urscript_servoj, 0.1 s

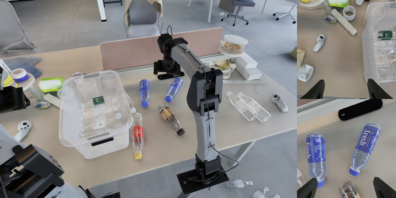R joints 4 122 123 -67 8 20, 501 -222 194, 40 -12 -91, -31 -95 -2, 92. L joints 35 92 116 -85 17 28, 305 387 339, 54 3 -84, 6 -100 1, 70. Camera -115 45 719, 65 -18 -74, -26 -97 0
servoj([0.0623, 2.1379, 2.1523, -1.1761, 0.1427, 0.3573]) # right
rq_move(2) # right
servoj([0.6181, 1.5982, 2.0181, -1.4889, 0.2978, 0.4805]) # left
rq_move(62) # left

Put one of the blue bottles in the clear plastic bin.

servoj([-0.0153, 2.2740, 2.1084, -1.0710, 0.2380, 0.5744]) # right
rq_move(0) # right
rq_move(61) # left
